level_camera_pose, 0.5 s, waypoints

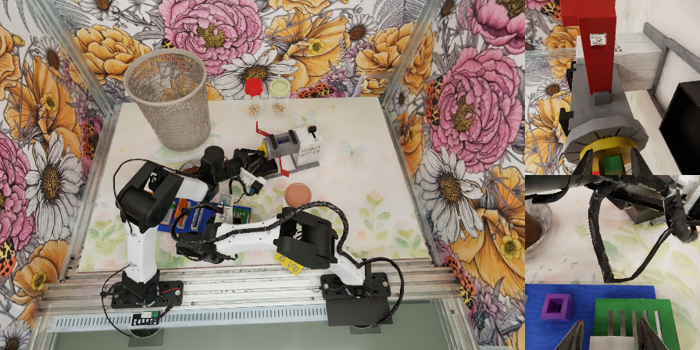R -99 870 364, 11 57 81, 99 0 -14, 44. L -5 829 560, 83 18 52, -18 98 -5, 31. Camera 937, 0 86 51, 100 0 0
R475717341511557581599500486044 L499707390583518552482598495031

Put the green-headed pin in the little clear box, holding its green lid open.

R475717341512557581599500486035 L499707390583518552482598495021
